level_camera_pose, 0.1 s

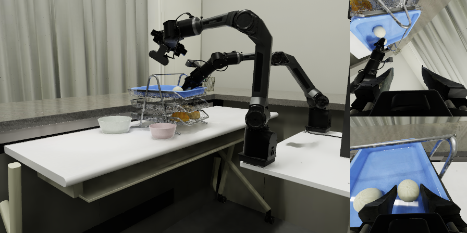R 55 105 1410, -64 61 47, 61 4 79, 51. L -29 -75 1191, -7 20 98, -85 -53 5, 71. Camera 301, 0 18 98, 100 0 0
R514526602436561547561504579051 L493481548493520598415447505071

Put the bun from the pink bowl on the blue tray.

R514527604437560549562501579046 L493481548493520598415447505072
